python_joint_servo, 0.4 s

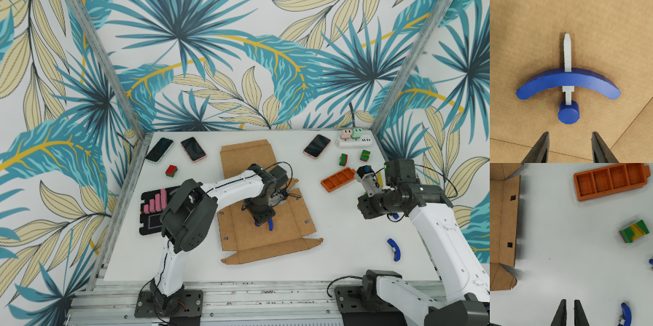R joints -5 58 54 -61 -8 -19, 233 -302 171, 41 11 -91, 26 -96 0, 6. L joints -48 116 88 -61 -1 11, 258 21 56, 0 0 -100, -86 -51 0, 38. Camera -128 65 859, 62 0 -78, -2 -100 -2
right.servo_j([-0.087, 1.011, 0.950, -1.073, -0.143, -0.325])
right.gripper.move(0.006)
left.servo_j([-0.841, 2.027, 1.541, -1.069, -0.015, 0.200])
left.gripper.move(0.038)

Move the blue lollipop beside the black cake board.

left.servo_j([-0.833, 2.064, 1.484, -0.975, -0.018, 0.209])
